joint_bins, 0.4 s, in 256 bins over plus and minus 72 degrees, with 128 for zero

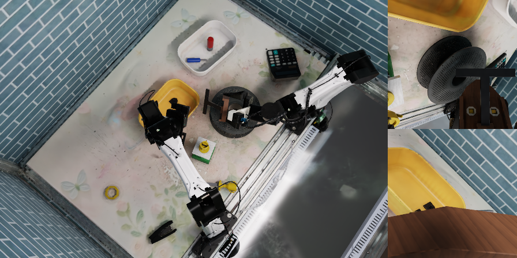R joints 62 67 22 28 41 -27, 250 -70 174, 92 33 -23, 40 -70 60, 84. L joints -21 104 101 -73 36 -48, 321 74 222, -2 -62 -78, 39 -73 56, 93. Camera 72 344 1417, 17 -21 -96, -79 -62 0

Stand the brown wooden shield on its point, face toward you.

123 139 146 114 125 137 115 136 132 130 127 120 135 255
